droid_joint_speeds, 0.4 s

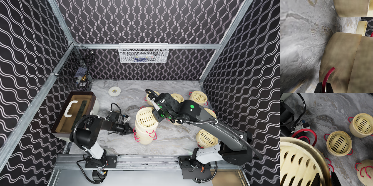R joints 59 82 95 -67 13 15, 216 -29 304, 49 38 -79, 63 -78 1, 16. L joints -8 95 26 -2 60 -22, 194 104 27, -6 -88 -48, -1 -48 88, 7. Camera -115 57 895, 62 0 -79, 0 -100 0

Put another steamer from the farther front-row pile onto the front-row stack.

[0.01, 0.01, 0.01, -0.01, 0.01, 0.01, 1.00, 0.00, 0.00, 0.00, 0.00, 0.00, 0.00, 0.95]
